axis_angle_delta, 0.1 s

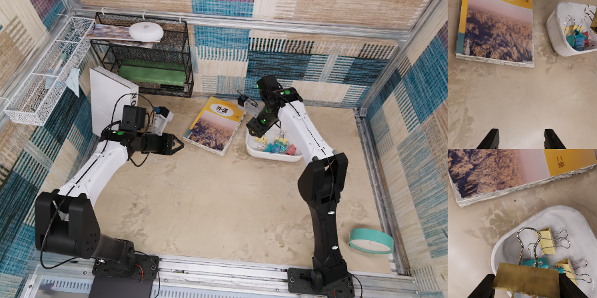R 480 -85 152, 26 22 -94, 80 -59 8, 52. L 364 188 182, 45 -55 -71, -33 -83 44, 38. Camera -99 0 928, 52 3 -85, 8 -100 1

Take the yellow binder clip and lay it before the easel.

right position: -1.8 3.2 4.3; rotation: 0.63 -0.57 0.53 11.6; gripper: 3.8
left position: -1.6 -2.1 0.8; rotation: -0.37 0.67 -0.65 8.5; gripper: 3.8
